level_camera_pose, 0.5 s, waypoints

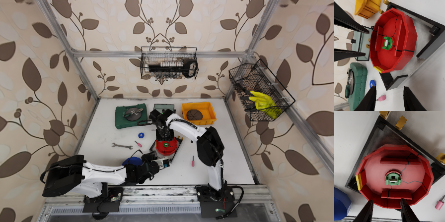R -13 775 396, -3 100 1, 100 3 7, 41. L -70 797 309, 30 53 79, 21 77 -60, 40. Camera 885, 0 78 63, 100 0 0
R497694349497600501600503507041 L482699327530553579521577440040

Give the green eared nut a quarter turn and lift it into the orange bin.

R499694349500600499600500506042 L486700325538534586492594466040
